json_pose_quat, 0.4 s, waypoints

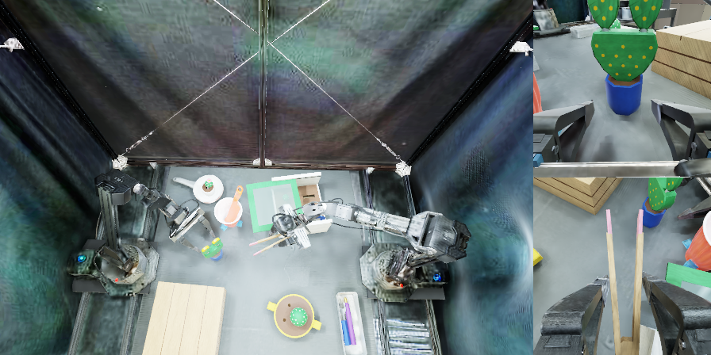R 67 -45 164, -31 70 -64, 90 44 4, 31. L 85 196 40, -64 -74 -20, -76 66 -1, 65. Camera -210 -10 1220, 43 -1 -90, 2 -100 2
{"right": {"position": [0.067, -0.045, 0.164], "rotation": [0.349, -0.472, -0.772, -0.242], "gripper": 0.031}, "left": {"position": [0.085, 0.196, 0.040], "rotation": [0.574, 0.318, -0.706, 0.267], "gripper": 0.065}}

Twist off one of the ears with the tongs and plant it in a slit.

{"right": {"position": [0.134, 0.043, 0.167], "rotation": [0.327, -0.403, -0.836, -0.175], "gripper": 0.027}, "left": {"position": [0.086, 0.196, 0.040], "gripper": 0.066}}
